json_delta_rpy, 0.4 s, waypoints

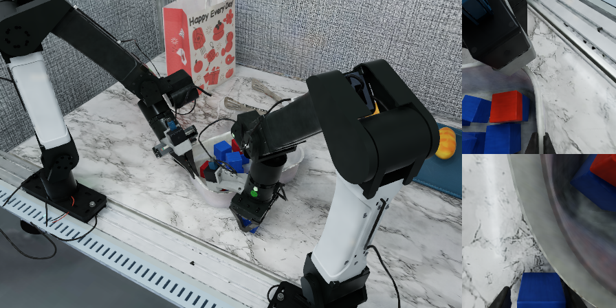R 135 -85 23, 0 19 -98, 100 0 0, 44. L 158 64 64, -25 -74 -63, -83 50 -26, 6. Camera -366 -326 658, 67 38 -64, 49 -87 0

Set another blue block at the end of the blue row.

{"right": {"position": {"x": 8.1, "y": -6.2, "z": 87.5}, "rotation": {"roll": -0.3, "pitch": -0.3, "yaw": -8.0}}, "left": {"position": {"x": -0.2, "y": -0.5, "z": 0.4}, "rotation": {"roll": -0.2, "pitch": -0.3, "yaw": -0.3}, "grip": 0.01}}
